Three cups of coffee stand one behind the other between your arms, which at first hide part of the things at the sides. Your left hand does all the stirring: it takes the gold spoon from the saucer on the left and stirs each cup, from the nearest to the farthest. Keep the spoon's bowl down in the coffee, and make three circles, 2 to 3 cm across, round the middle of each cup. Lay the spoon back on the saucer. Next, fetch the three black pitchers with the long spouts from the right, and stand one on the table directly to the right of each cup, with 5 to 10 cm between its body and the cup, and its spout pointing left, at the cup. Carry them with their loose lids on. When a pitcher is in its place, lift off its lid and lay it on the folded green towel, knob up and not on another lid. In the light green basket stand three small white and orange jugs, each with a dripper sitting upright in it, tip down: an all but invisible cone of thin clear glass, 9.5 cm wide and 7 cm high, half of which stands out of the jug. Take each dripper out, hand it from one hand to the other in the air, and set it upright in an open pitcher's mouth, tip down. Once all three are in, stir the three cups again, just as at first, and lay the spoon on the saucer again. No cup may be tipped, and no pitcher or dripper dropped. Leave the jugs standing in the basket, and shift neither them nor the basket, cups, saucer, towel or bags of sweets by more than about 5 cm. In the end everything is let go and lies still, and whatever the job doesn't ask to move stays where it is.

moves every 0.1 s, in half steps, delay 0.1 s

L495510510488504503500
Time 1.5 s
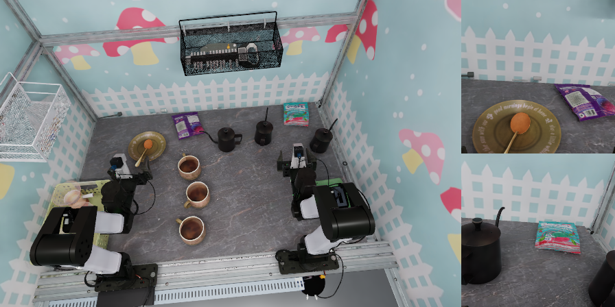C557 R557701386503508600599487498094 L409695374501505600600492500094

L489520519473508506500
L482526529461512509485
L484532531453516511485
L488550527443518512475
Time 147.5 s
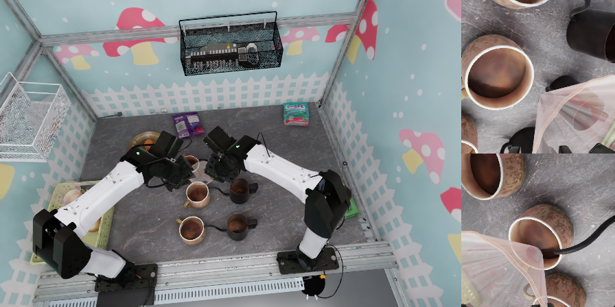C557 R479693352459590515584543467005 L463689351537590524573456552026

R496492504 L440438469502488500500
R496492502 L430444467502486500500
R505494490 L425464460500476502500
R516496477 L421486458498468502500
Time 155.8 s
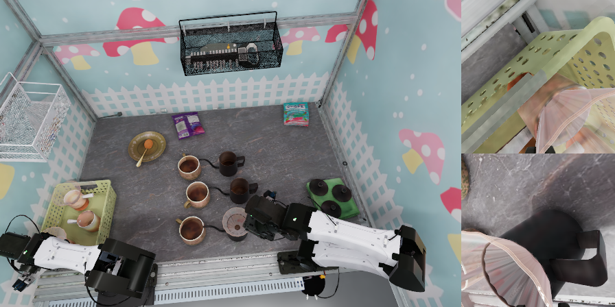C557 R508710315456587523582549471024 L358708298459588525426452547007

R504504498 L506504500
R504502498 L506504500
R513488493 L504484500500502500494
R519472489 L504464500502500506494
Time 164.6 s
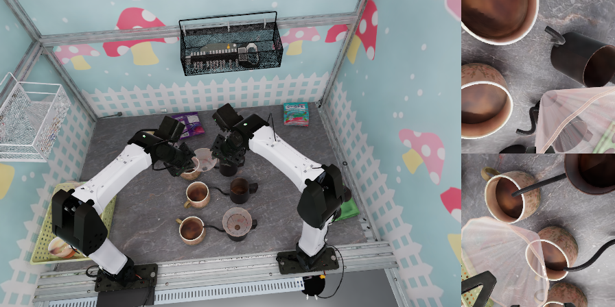C557 R483685365458589517583546469030 L465690364538589524573455552007

R488540505
R490538501
R490534499
R490530497
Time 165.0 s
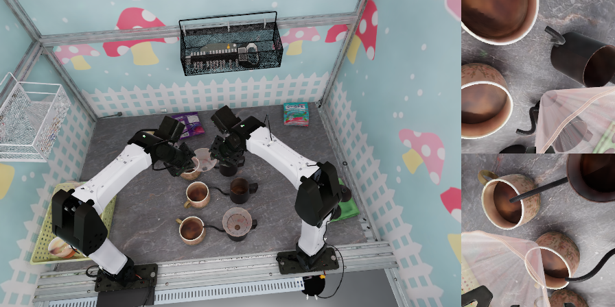C557 R482688366458589517583545469030 L465690364538589524573455552007

R490532497
R488534495
R490530493
R493524491496502500487
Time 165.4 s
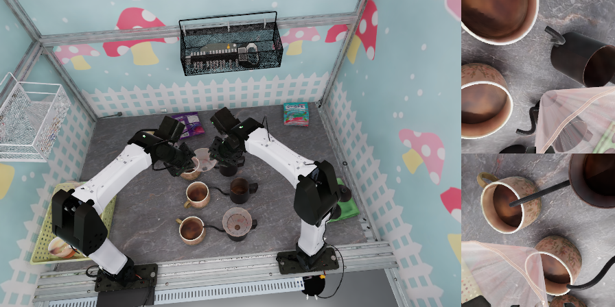C557 R481690367458589517583546469030 L465690364538589524573455552007

R495520492496502500487
R497518490496502500493
R497516490
R499516490
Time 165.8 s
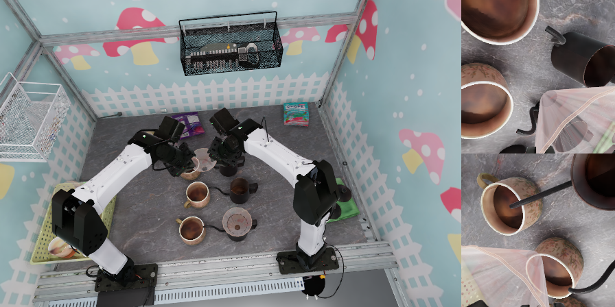C557 R480691367457589517583546468018 L465690364538590523573456552007

R499512490
R498506494498500500491
R498502498500500500491
hold
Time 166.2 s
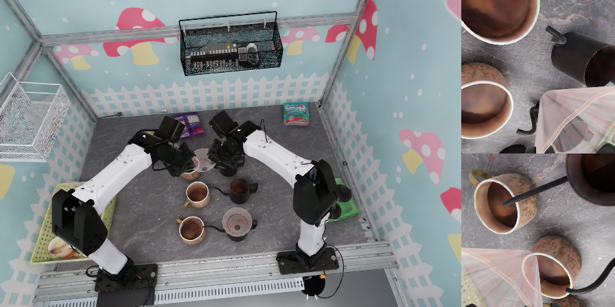C557 R479693366457589516583546468008 L465690364538590523573456552007

R504500498
R504500498
R504500498
R502500498498500498493
R502500498498500498493
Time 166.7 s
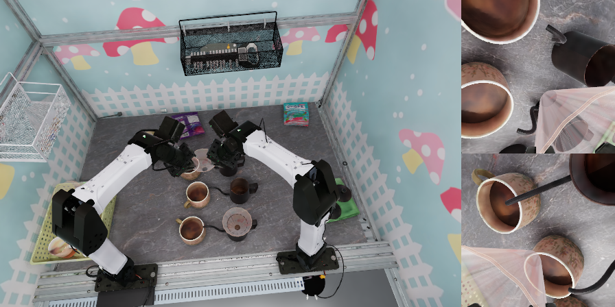C557 R479693366457589516583546468007 L465690364538590523573456552007

R504500498498500498495
R502500498498500498495
R502500500500500500495
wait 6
L500498502500500500520
L500498502502500500520
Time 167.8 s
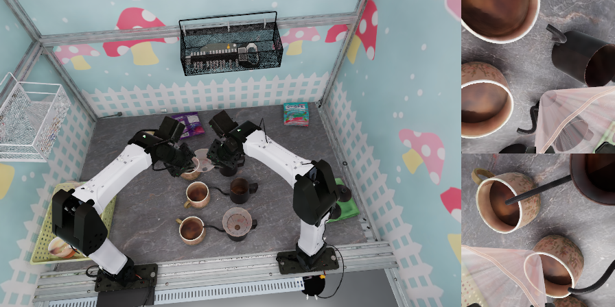C557 R480693366457589516583546468006 L465690364538590523573456552008

L500500500500500500516
R496496506
R493496508
R493496508
R496496506 L490484493
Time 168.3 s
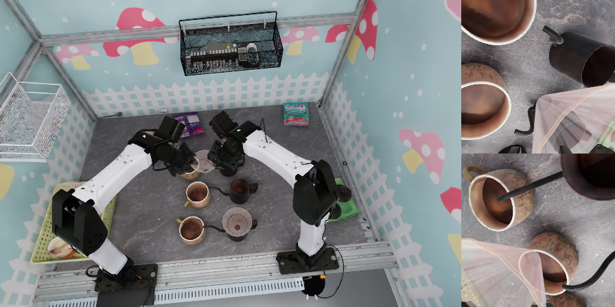C557 R480693365458590514584544467005 L465690364538589524573455552025

R496496506 L483466487
R498498504 L461450479500496500500
R498496502 L442438476502492500500
L434444473502490500500
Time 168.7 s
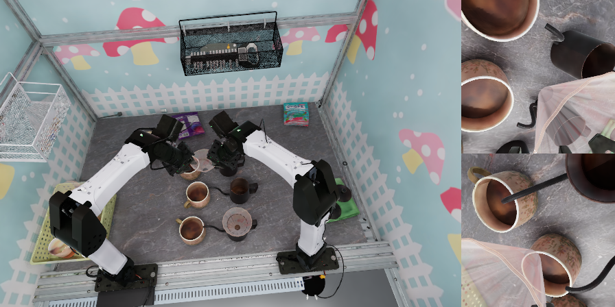C557 R480693366457589516583545468005 L461685363538589525571455554025

R512498495 L426464472500482502500
R525500488 L420488470498476502500
R531498486 L424506470496474502500
R548488478 L420516470496468504500
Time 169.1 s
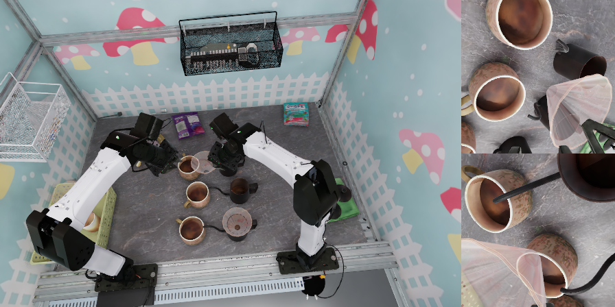C557 R482696364459590514584543466005 L450680359536588530565453560025

R564480473508498503496 L422516474498462504500
R564482471508496503496 L429514481498464504500
R565484469508496503496 L425512484500462502500
R567488469508494503496 L423512486502460502500
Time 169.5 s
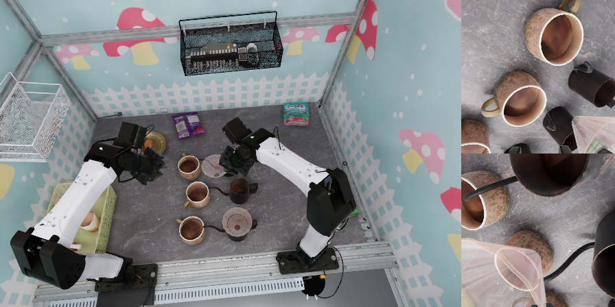C557 R493695360460590517583544466005 L439681355530589535554454571025

R561494468506494502496 L427516484500464502500
R559492468506494502496 L425514482502462502500
R555492468506492504496 L419514484502460502500
R542496471504492502496 L431516485502464502500
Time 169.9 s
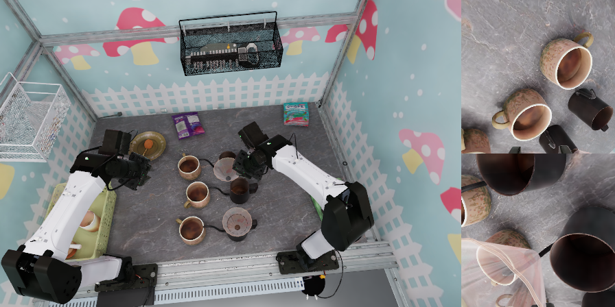C557 R503696356460590519583544466005 L428683352522589541539454580025

R538496475502492502496 L427514484502462504500
R534498474502492502496 L423516482502460504500
R528500476500492502496 L431516485500464504500
R520504477500494502496 L425516482500462502500
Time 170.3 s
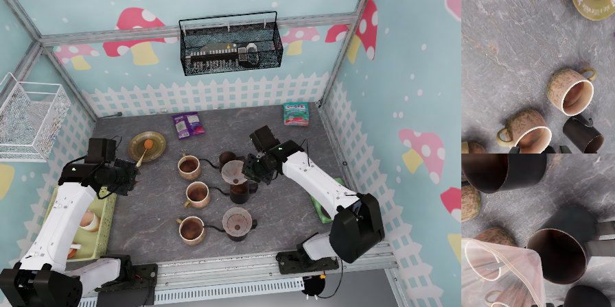C557 R510696353460589520583545467005 L416684349513588545523453585025

R511506483500494502496 L423516482500460502500
R507506484500494502496 L431518483500466502500
R503500490500494504496 L431516481500464504500
R498492496502494504496 L425518480502462502500
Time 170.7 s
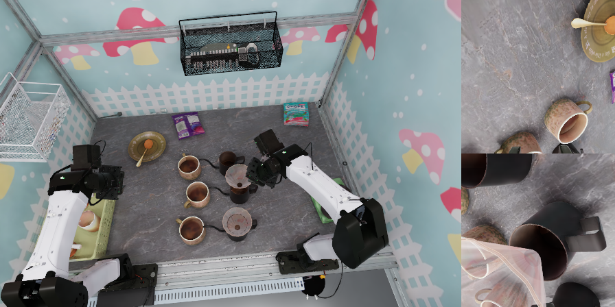C557 R512698352460590519584544467005 L407686347506588547509453588025

R496490496502494504496 L433516483500466502500
R496492494502496504496 L429518481500464504500
R496492494502496504496 L425518480500462504500
R496492496 L435518481500466502500
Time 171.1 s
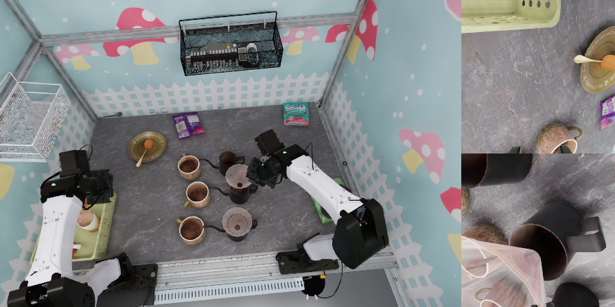C557 R512697351459589519583545468005 L396688344496588548490452587025

R498496496 L427518478500464504500
L425518480502462504500
L433518481502466502500
L429518479502464502500
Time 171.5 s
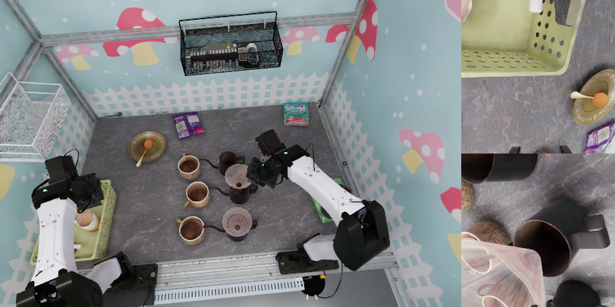C557 R511697351458589519583546469005 L386689342487588547476452584025

L425518478502462502500
L433516481500468504500
L433520483500466502500
L437522485498468502500
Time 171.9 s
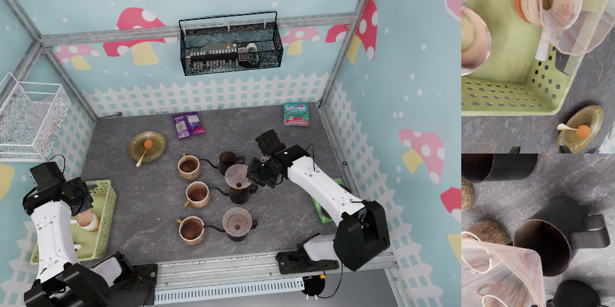C557 R511697351458589519583546469005 L376691339479586546462450577025

L433524481498466502500
L455520487498476502500
L461520489498480502500
L465520489498482500500
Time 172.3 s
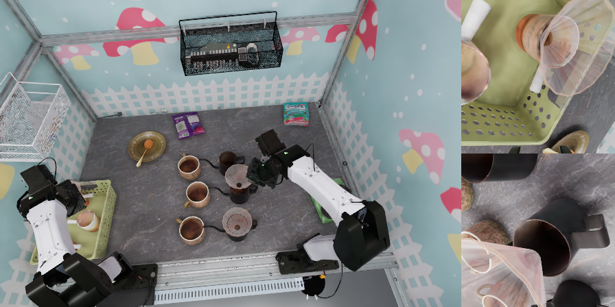C557 R512697351458589519583546469005 L367692337472586543451449571025

L463524489496482500500
L467524489496484500500
L473520490496486500500
L475522492496488500500
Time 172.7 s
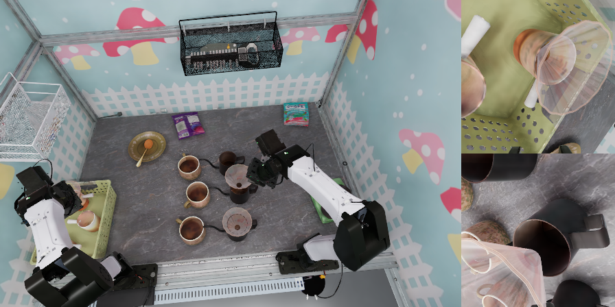C557 R512697351458589519583546469005 L363694336469586541446449567025

L477524492496490502500
L478526494496490502500
L480524495496492500500
L484520495496492500500
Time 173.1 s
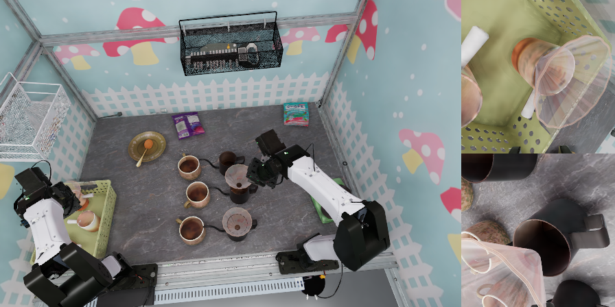C557 R512697351458589519583546469005 L361695336468586540444449565025

L488516493496494500500
L492514493
L494514494
L495514492
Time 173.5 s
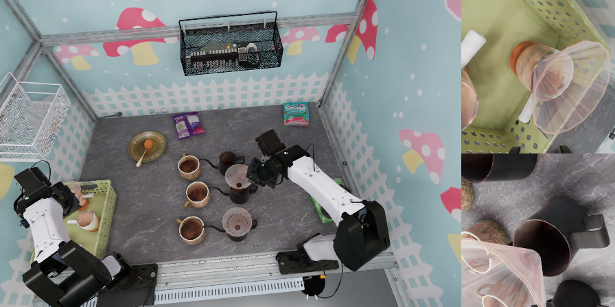C557 R512697351458589519583546469005 L360696337467586540444448564025

L495514492
L496510494
L498504498
hold
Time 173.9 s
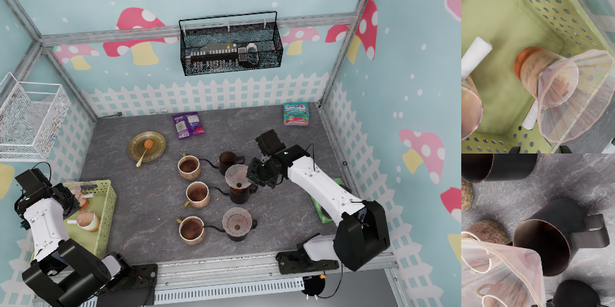C557 R512697351458589519583546469005 L359697336467586538442450564025

hold
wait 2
R500512500504500498496 L493514508
R500524498508502497496 L485530513
R500540502510502499496 L478546520
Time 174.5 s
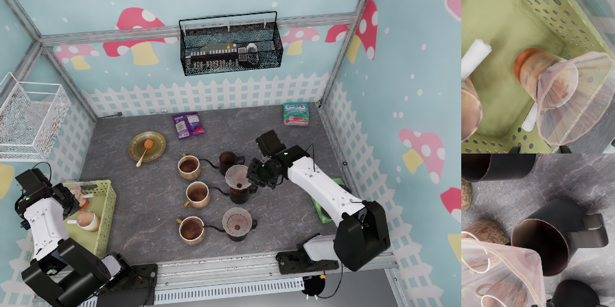C557 R512698350458589519583546469005 L359698336467587537442450564025

R495546510510502499496 L474552524
R491544515510500501496 L474538524
R487540517510500503496 L476526522506500504500
R487534519508500503496 L483508517506500504491
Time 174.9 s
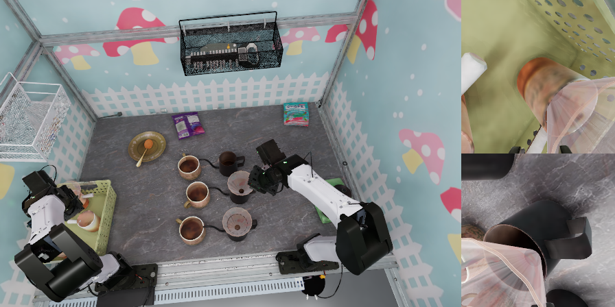C557 R513706349460589520584545468005 L356707338468588535441453565025

R487530515506500502496 L489500511506502504491
R489520511 L496496506504502502486
R491512509 L498498502502502502491
R491508507
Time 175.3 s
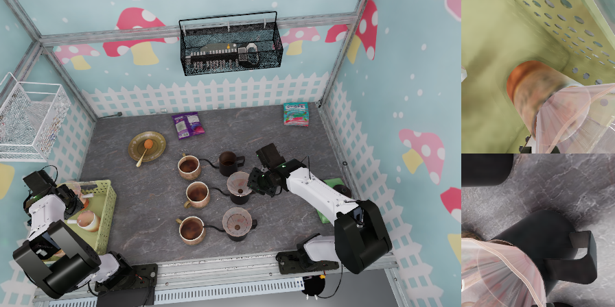C557 R513710350459588522583547469005 L354708340466587537442450564010

R491506507
R494506506
R494508506
R494506504 L502500500500502500493
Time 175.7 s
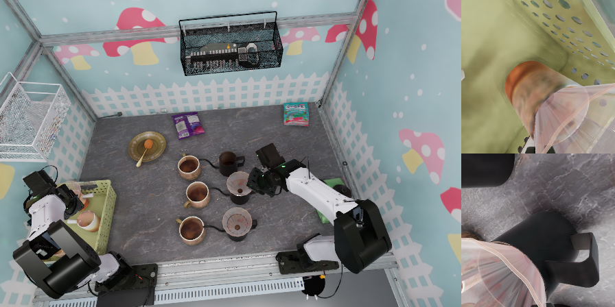C557 R512710350459588523583547469005 L354708340466586537442450564007

R496504504 L502498500500502500493
L502498500500500500494
L502498500500500500494
L502498500500500500494
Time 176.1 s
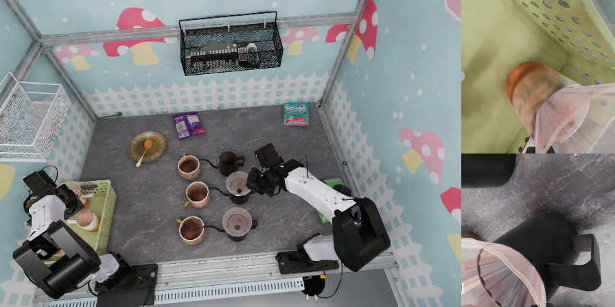C557 R512711351459588523583547470005 L354708340466586537442450564006

R500500500500500498520
R500500500500500498520
R500500500500500500515
hold
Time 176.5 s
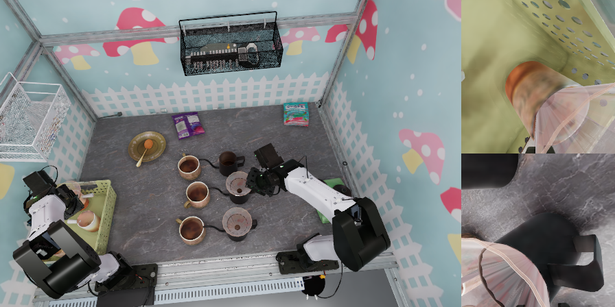C557 R511710351458588524583547470024 L354708340466586537442450564006

R504502498
R504502498
R511486493 L502480498504500502494
R519472489 L502460498508500507494
R525456486 L504438496511500509494
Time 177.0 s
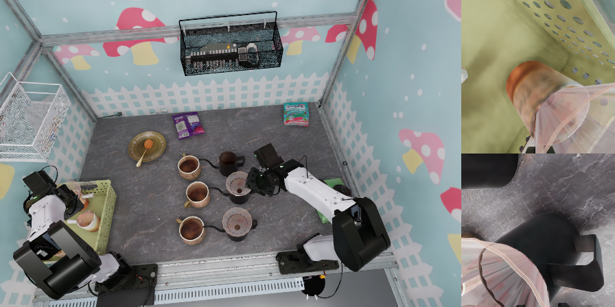C557 R512711350459589522583546470024 L355707339466586537442449564006

R525438488 L504426496513500511494
R521438490 L502432500513500511494
R517448489 L498438504511500511494
R511468487 L493456508510500507494
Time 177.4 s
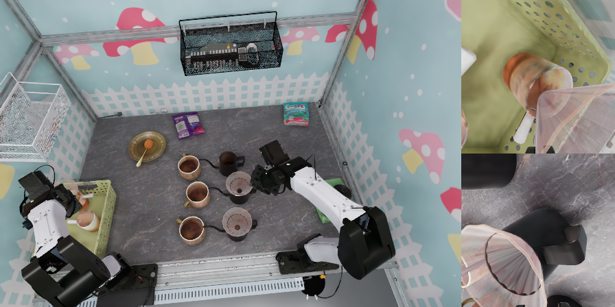C557 R515704350460588524583546469024 L357700337463583541444445562006

R505478490 L491470509508500505494
R501482492 L489476511508500505494
R498480498 L489476513508500505494
R496478500504496502500 L487476513508500507494
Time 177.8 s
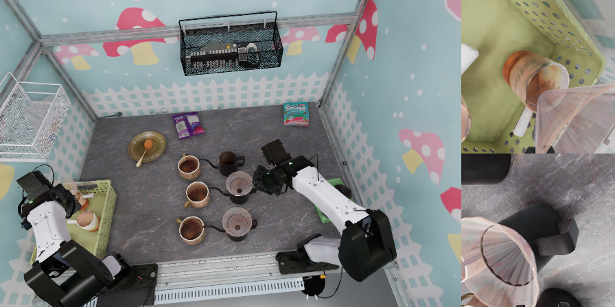C557 R517704348461589522584544468024 L357698337463583541445445562006

R496478500504496504500 L487476515508500507494
R496480502504496504500 L487476513508500507494
R498488500 L489482511506500504494
R498496500 L491488509506500504494
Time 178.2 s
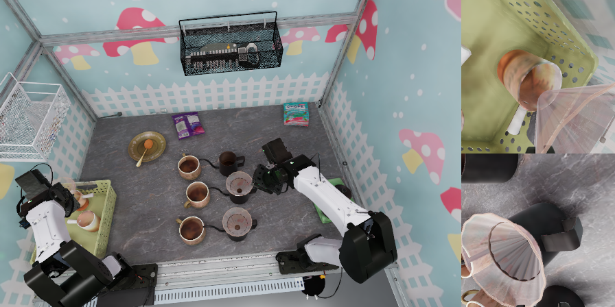C557 R516701348459588523584546470024 L357696337462582542445443561006

L496494506
L498498502
hold
hold
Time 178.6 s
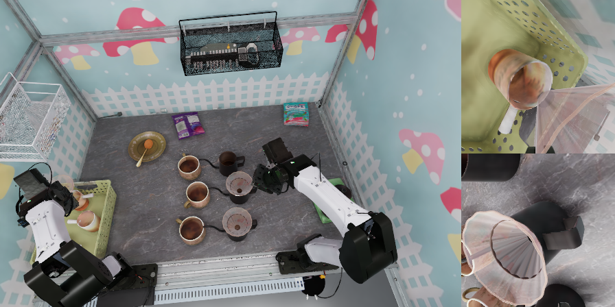C557 R516701348459588523584546471024 L356695338460581544446441560006

hold
L502504498
L502504498
L502506498
L522500500498506498494
L542494501496514498494
L567494513496526498494
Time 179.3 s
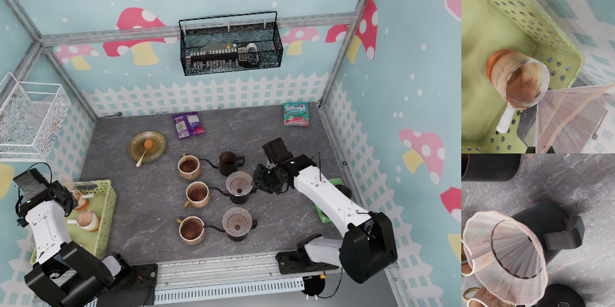C557 R516701348459588523584547471024 L356694338460580545447440560006

L587500523492536497494
L579508520490534495494
L579514520488536495494
L581516522488538497494
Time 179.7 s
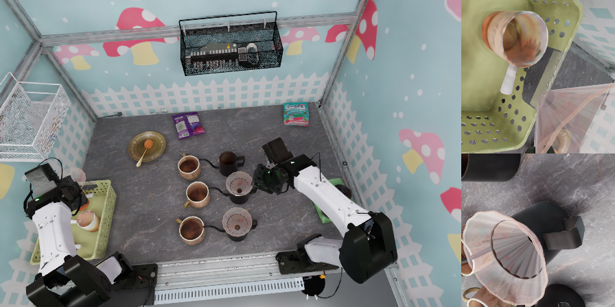C557 R516701348459588523584547471024 L367691343467579551458439567006

L573512520490534497494
L576510524490538499494
L576508524490540499494
L567508519490534499494
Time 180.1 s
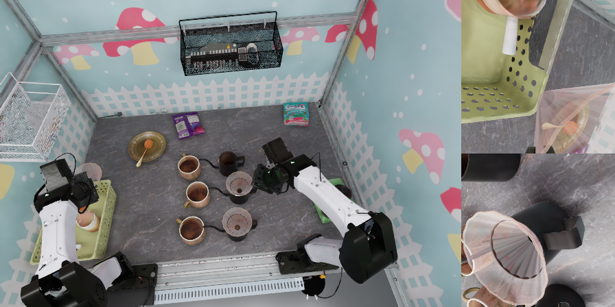C557 R516701348459588523584547471024 L380692347478581555473441576006

L572504526492538499494
L574502530492538499494
L566500529492536499494
L570500529492538499494
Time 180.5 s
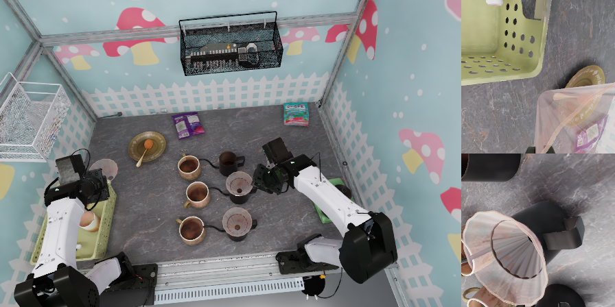C557 R516701348459588523584547471024 L391692352489582557488442581006

L574500530492538501494
L566502525492534501494
L572502527492538501494
L572502529492540501494
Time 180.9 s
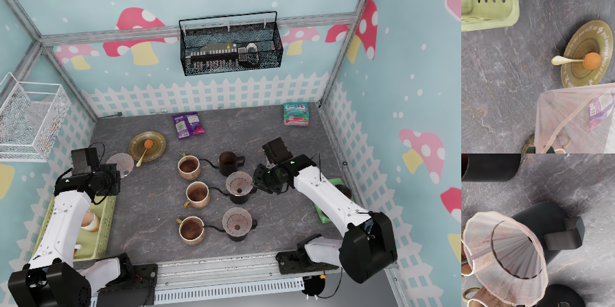C557 R516701348459588523584547471024 L400691356498583556502444583006

L564502527492534501494
R489492509 L572502529492538501494
R476486520 L576502530492540501494
R474484522 L568502525494536502494
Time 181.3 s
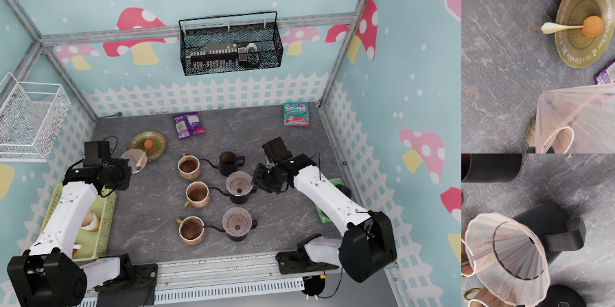C557 R516700350459588523583547471024 L410691361507584554517445582006

R462480527496500500500 L568504523494536502494
R453476533 L566504523494536502494
R447472540494500498500 L570502527494538502494
R445472538494502498505 L572504527492538501494
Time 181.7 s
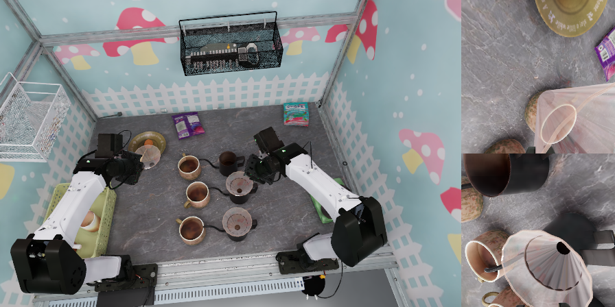C557 R507695357457587523583548472024 L422691366517584551533446578006

R447474536492502495505 L572506524492538501494
R445474536490502495500 L573506522492540501494
R466486522490502493500 L553508512492530501494
R466490520490502493500 L555508512492530501494
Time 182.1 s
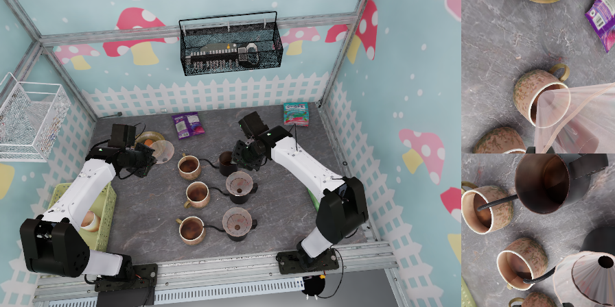C557 R498689365456587522582549472028 L430690370525585547545447572006

R464490521490502493500 L561508513492534501494
R449482532490502493500 L571508519492538501494
R447482534490500495500 L581510520492542501494
R454486527490500493500 L579510518492542503494
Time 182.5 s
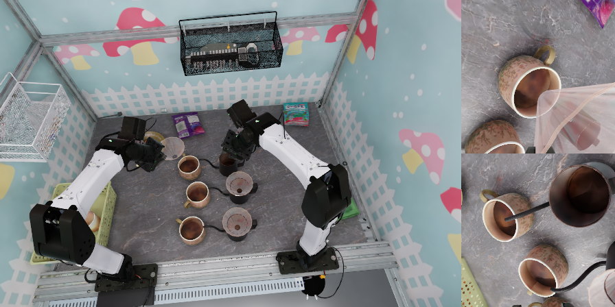C557 R490685373456587521582549471028 L439690375531585542555448565006

R467492518488502493500 L573512514492540503494
R473498508489502491500 L564512509490536501494
R480504500489502491500 L552514504490530501494
R486510499491500491500 L544514499490526501494
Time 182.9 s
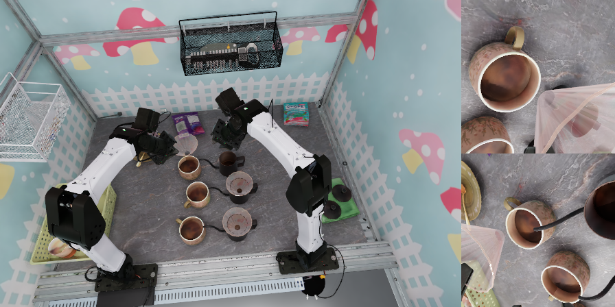C557 R482680379455587520582549470028 L449689379537586536566448555006

R490512497491500491500 L538514497490522501494
R494514496492500493500 L533514494490518501494
R494516494492500493500 L529516494490516501494
R495518492492500493500 L527516494490516501494
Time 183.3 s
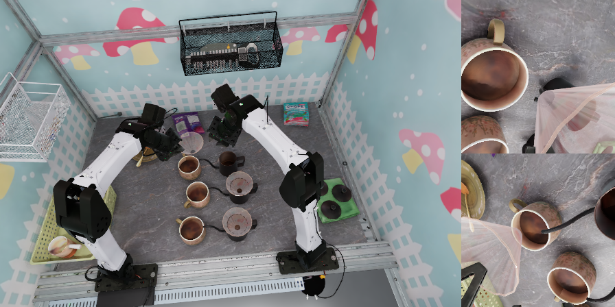C557 R480680381456588519582548470028 L453689381540586532570449549006

R490518495494500494500 L529516494492516501494
R490520495494500494500 L531516494492516501494
R492520495494500494500 L527516492492514501494
R496518494494500494500 L521516492492512501494
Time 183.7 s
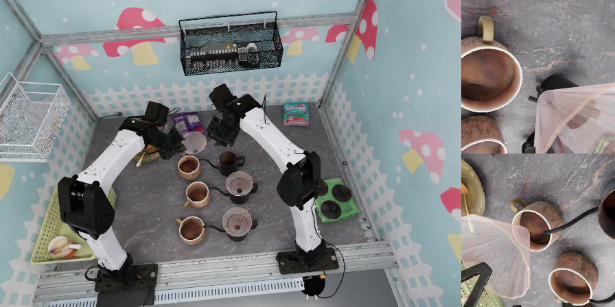C557 R478681381456588518582547469028 L455689382541586530573449546006

R498514494496500494500 L515516491490508501494
R501514492496500494500 L513516491490506501494
R501514490496500494500 L513516491492506501494
R501514490496500496500 L513518489492506501494
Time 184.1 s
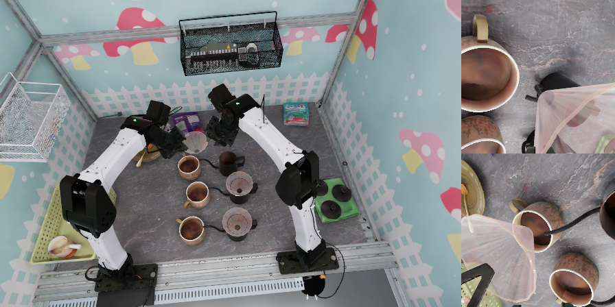C557 R478681382456588518583547469028 L456689382541586529574450545006

R501514492496500496500 L511516491492506499494
R503514492496500496500 L507510492494504500494
R502512494496502496500 L502502498
R504512494496502496500
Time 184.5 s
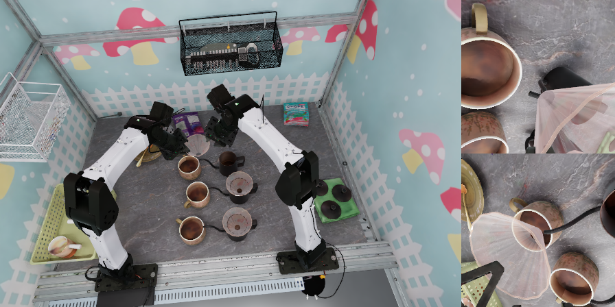C557 R478681381457589518583546469028 L458691381542588524575452545006

R502512496
R502510498
R502506500
hold
